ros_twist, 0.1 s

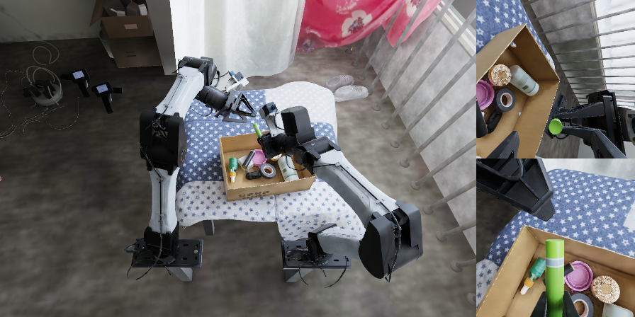R 303 -56 196, 58 48 -66, 53 -84 -14, 14. L 362 -9 234, -21 -87 -45, -35 -36 86, 66. Camera -198 34 901, 52 -2 -85, 1 -100 2

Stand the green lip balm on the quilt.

right_twist: {linear: {x: 0.000, y: 0.000, z: 0.000}, angular: {x: 0.00, y: 0.00, z: 0.00}}
right_gripper: {position: 0.000}
left_twist: {linear: {x: -0.060, y: -0.052, z: -0.028}, angular: {x: -0.02, y: 0.05, z: -0.05}}
left_gripper: {position: 0.065}
